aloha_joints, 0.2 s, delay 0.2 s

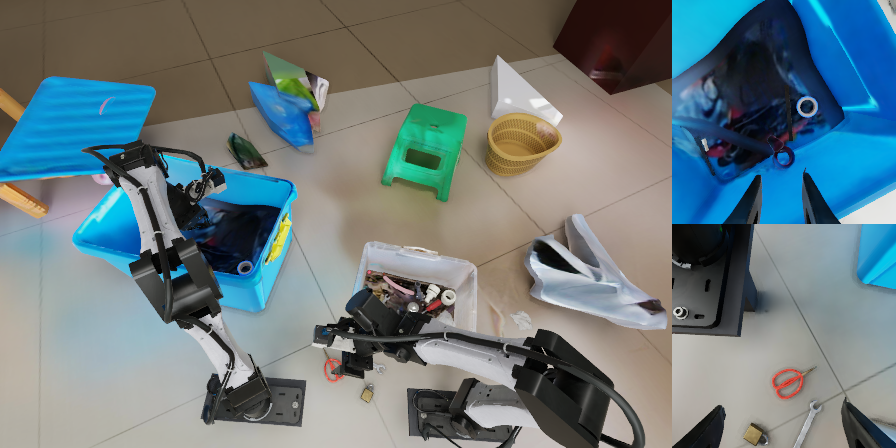R joints 57 77 33 -14 -22 -29, 108 58 199, -5 62 -78, 100 5 -2, 78. L joints 33 113 115 -87 19 76, 358 397 343, 25 -21 -94, -69 -72 -2, 26. Camera -107 45 1030, 57 4 -82, 7 -100 0
[0.577, 1.975, 2.011, -1.513, 0.337, 1.331, 0.28, 0.997, 1.347, 0.576, -0.244, -0.381, -0.501, 0.85]

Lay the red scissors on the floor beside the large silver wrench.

[0.577, 1.975, 2.011, -1.513, 0.337, 1.331, 0.28, 0.998, 1.337, 0.586, -0.251, -0.371, -0.496, 0.85]
